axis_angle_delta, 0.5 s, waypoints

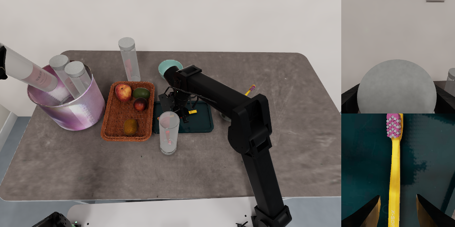R 431 -53 35, 9 10 -99, 97 22 11, 35. L 373 407 412, 98 -10 -15, -10 -99 1, 65. Camera 12 8 700, 53 -4 -85, -5 -100 2

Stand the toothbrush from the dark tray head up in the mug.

right position: 0.2 0.2 -2.1; rotation: 0.59 -0.70 -0.40 1.0; gripper: 0.0
left position: 6.0 1.9 -10.0; rotation: 0.14 0.99 0.07 11.3; gripper: 2.5
